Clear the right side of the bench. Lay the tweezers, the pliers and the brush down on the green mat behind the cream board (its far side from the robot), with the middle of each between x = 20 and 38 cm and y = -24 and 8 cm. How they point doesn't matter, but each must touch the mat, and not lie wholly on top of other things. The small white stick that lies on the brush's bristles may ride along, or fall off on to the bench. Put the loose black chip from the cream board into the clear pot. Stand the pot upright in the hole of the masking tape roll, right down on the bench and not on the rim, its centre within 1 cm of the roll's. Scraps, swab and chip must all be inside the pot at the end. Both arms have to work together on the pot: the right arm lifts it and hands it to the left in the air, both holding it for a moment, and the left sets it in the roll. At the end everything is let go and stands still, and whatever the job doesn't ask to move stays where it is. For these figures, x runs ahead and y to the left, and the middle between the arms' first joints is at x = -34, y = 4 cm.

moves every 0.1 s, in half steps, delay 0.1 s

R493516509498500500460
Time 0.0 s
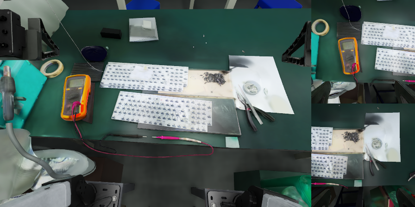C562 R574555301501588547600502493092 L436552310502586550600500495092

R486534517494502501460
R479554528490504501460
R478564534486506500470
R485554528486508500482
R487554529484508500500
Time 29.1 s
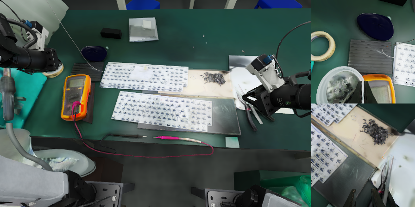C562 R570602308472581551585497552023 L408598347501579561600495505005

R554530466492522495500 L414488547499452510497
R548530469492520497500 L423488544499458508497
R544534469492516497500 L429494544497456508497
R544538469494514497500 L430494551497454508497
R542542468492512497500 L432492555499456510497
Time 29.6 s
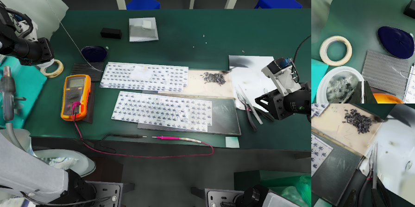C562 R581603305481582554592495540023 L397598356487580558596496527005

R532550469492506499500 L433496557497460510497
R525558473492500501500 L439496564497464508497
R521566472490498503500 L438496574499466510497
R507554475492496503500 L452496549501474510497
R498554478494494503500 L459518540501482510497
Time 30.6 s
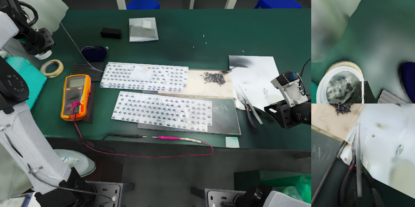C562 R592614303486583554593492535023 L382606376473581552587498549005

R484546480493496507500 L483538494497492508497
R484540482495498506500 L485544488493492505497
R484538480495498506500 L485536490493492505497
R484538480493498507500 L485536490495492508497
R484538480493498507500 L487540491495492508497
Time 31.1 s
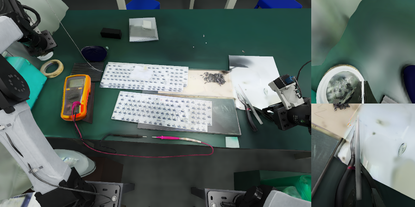C562 R592617302486583554593492535023 L381609377472580554587498549005

R484540482493498507500 L487542487493492505497
R484540480493498507500 L487538489493492505497
R482538480493498507500 L485532490495492506497
R482534480493498507500 L485530490495492506497
R484530480493498507500 L487526489493494505497
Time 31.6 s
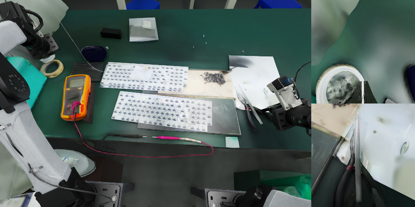C562 R592618303486583554593493535023 L381613377472580554587498549005

R484530480493498505500 L487524491493494505497
R484530480495498506500 L487522491495494506497
R484530480495498506500 L487522491495494506497
R486522484495498506500 L489518491495494506497
R493512493 L491512493495496506497
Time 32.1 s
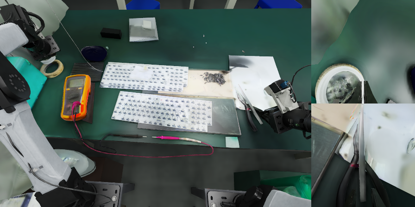C562 R591621301484584552593495536023 L381615376471580552587499550005

R496504498 L494504497
R498504498
hold
hold
hold
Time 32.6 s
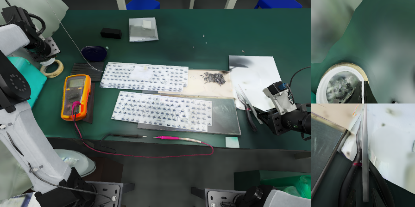C562 R590622300483584552593496536023 L380616376468580550586502551005

hold
R502506500 L498502496500498498497
R504514500498500502500 L497506492502496498497
R504520500 L495508487502492500497
R504520500496498504500 L496504485502490500497
R502512500 L495490491502492500497
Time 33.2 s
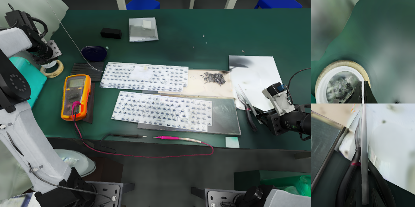C562 R590625300482584551593497536023 L380620374468581549585502552005

R502510502 L494482495504492500497
R504508504500500500500 L496482498506492501497
R504508504 L496484496506492501497
R500512500498500502500 L496484498506492501497
R500514500496500504500 L496480500506494503497
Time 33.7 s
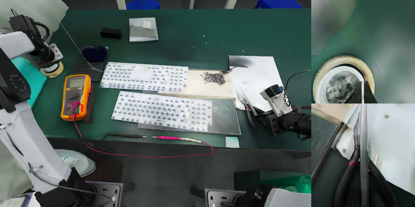C562 R591628300481585550593499537023 L379623373466581547583502556005

R500512500 L496476502506494503497
R502504502 L498476500506496503497
R504500502 L498474502506498501497
R504500504 L498474502
R502500504 L500470504
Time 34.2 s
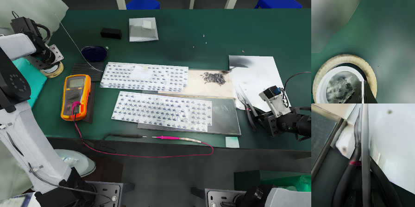C562 R590629300480585549593501537023 L379624372465581547582502558005

R504500504 L502470504
R504500502 L500472504
R502500502 L500470504
R504498504 L500472504
R504498502 L500476504
R504498502 L502484502
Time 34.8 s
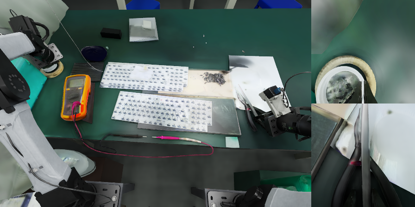C562 R590629300480585549593501537023 L379621373464580548581501558005

R504500502 L502496502
hold
hold
hold
hold
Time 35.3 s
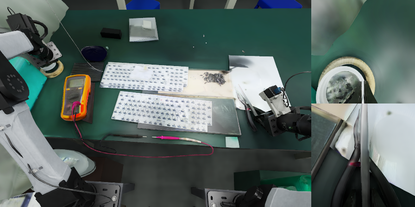C562 R590629300479585549593501537023 L379620373464579549581501558005

R502500500500502498477 L498508500498500500497
R502500500500500498477 L496512498
R502500498500500498492 L496518498496500500497
R502500498500502498492 L500524500
R502500500500500498492 L498524500
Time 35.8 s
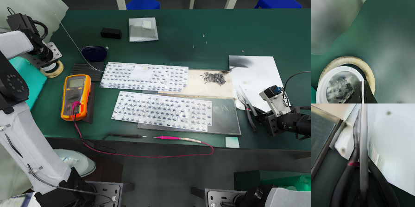C562 R591629300480585549593501537009 L379620372464580549581501558005

R500500498 L498528502
L498532502
L498536504
L495540506
L495540506
L496540504
L496538504
L496538504
L496538504
L496538504
L496532502
L498516502
L498508502
hold
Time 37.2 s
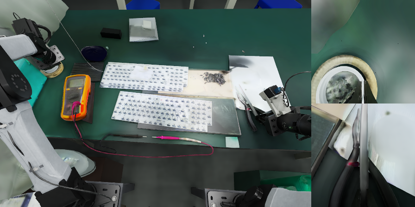C562 R591629300480585549593500537009 L379625373465581547581502558005

hold
hold
hold
R500478502 L498500500500500500514
R502454504 L500500500500500500510
R506426515 L500500500500500500506
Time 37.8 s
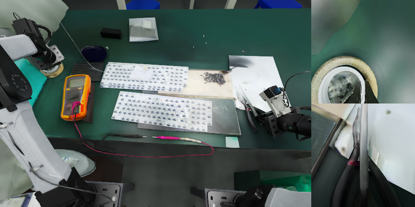C562 R590629299480586547593502537009 L378625373464581547581501558011

R518402534509500495492
R523398547513500493492
R509408567513504493492
R497424584510510497492
R488430593508516501492
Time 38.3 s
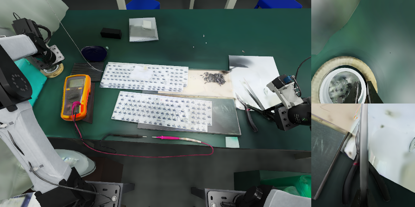C562 R590616302481587545593501537009 L378625373465580548581501558014

R487448597506522503492 L500492498
R485468599502526504492 L500482500
R483486601499528506492 L500472500
R491488578499524506492 L500472500
R491486582502526504492 L500460500
